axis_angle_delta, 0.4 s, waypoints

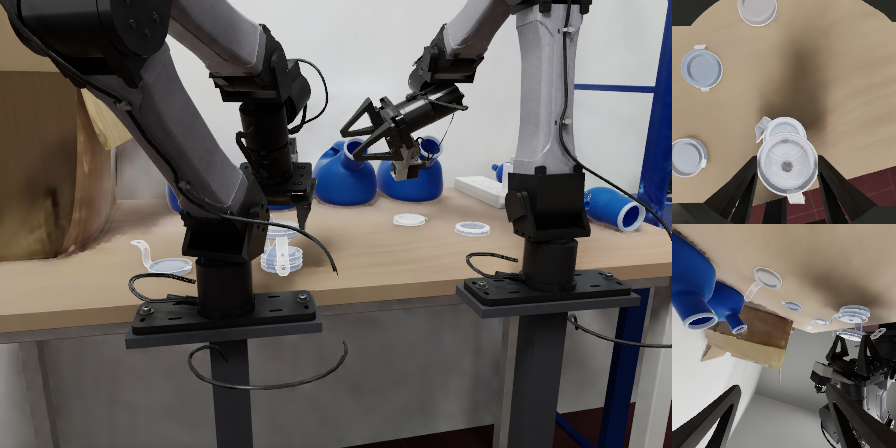R 328 -18 170, 9 90 -43, -95 -5 -30, 90. L 179 124 71, 40 -12 -91, -27 -96 1, 62. Camera -577 173 276, 95 -17 -26, -17 -98 0

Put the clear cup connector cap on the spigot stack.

left position: -0.1 0.3 -0.3; rotation: 0.35 0.04 0.93 0.9; gripper: 4.9
